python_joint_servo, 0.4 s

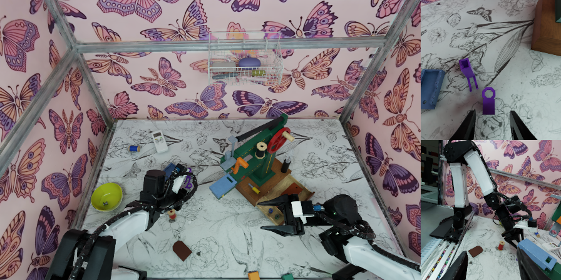R joints 25 59 14 58 -67 -2, 147 -62 255, -4 99 9, 97 2 23, 54. L joints -14 77 28 7 16 14, 321 179 83, 63 -44 -64, -56 -83 0, 40. Camera -108 70 880, 64 1 -77, 0 -100 -2
right.servo_j([0.428, 1.027, 0.241, 1.012, -1.169, -0.034])
right.gripper.move(0.054)
left.servo_j([-0.238, 1.342, 0.484, 0.125, 0.281, 0.249])
left.gripper.move(0.040)

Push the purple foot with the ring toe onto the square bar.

left.servo_j([-0.224, 1.362, 0.452, 0.163, 0.279, 0.267])
left.gripper.move(0.039)
